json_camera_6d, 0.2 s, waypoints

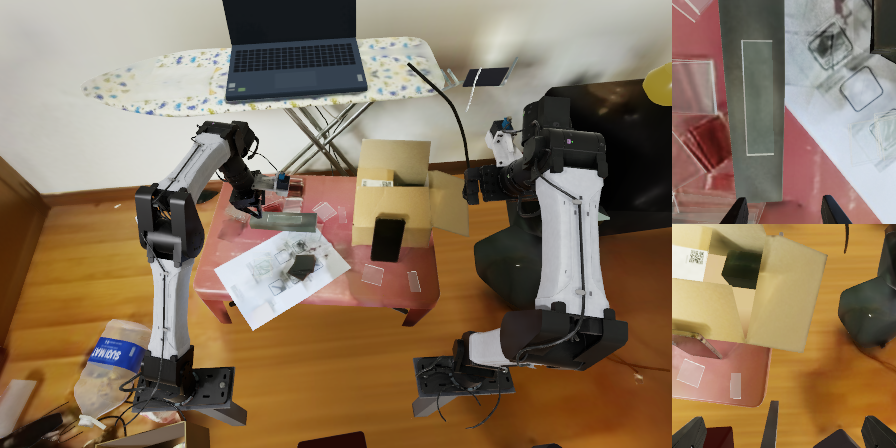R 309 -65 718, -3 13 99, 100 -7 4, 95. L -205 -42 959, 25 62 75, -5 78 -63, 45. Camera 859, -1 -57 -82
{"right": {"position": [0.309, -0.065, 0.718], "rotation": [-0.069, -0.990, 0.123, 0.997, -0.065, 0.036], "gripper": 0.095}, "left": {"position": [-0.205, -0.042, 0.959], "rotation": [0.966, -0.120, -0.228, -0.051, 0.779, -0.625], "gripper": 0.045}}

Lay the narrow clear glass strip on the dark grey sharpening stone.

{"right": {"position": [0.309, -0.065, 0.718], "rotation": [-0.069, -0.990, 0.124, 0.997, -0.065, 0.036], "gripper": 0.095}, "left": {"position": [-0.204, -0.050, 0.946], "rotation": [0.962, -0.105, -0.250, -0.068, 0.798, -0.599], "gripper": 0.046}}
